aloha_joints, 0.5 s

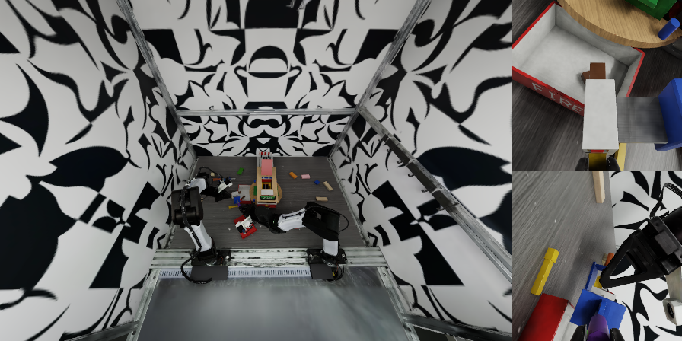R joints 66 113 50 43 8 -90, 233 154 105, 51 79 -33, 14 31 94, 14. L joints 11 106 65 -49 47 72, 331 239 80, 11 -73 -67, -90 -37 25, 11. Camera -116 79 904, 62 -1 -78, -1 -100 1
[0.193, 1.851, 1.138, -0.854, 0.825, 1.253, 0.12, 1.158, 1.967, 0.874, 0.752, 0.147, -1.572, 0.16]

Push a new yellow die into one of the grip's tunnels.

[0.196, 1.865, 1.150, -0.916, 0.831, 1.303, 0.33, 1.161, 1.966, 0.875, 0.758, 0.147, -1.572, 0.00]
